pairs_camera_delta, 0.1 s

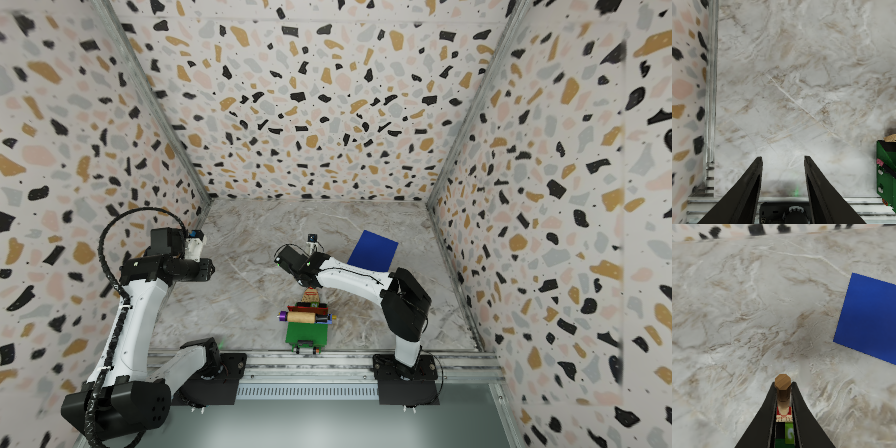R -84 147 838, -1 0 100, 100 7 1, 14. L -411 145 740, -3 19 98, 100 1 3, 43. Camera 872, 4 -64 -76

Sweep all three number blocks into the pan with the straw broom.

R: position x=+8 y=+30 z=-16 rotation rx=-5.0 ry=+0.2 rz=-1.2 grip=-14 | L: rotation rx=+0.0 ry=+0.1 rz=+0.0 grip=+1
